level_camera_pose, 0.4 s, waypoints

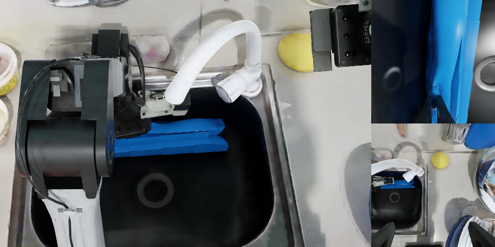R 208 511 369, -3 88 48, 100 -1 8, 92. L -86 883 449, 23 96 17, 12 15 -98, 9. Camera 971, 0 89 45, 100 0 0
R552628342497588548600499508092 L479721362523596517512515402009

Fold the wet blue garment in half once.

L479726354523597508513505401000
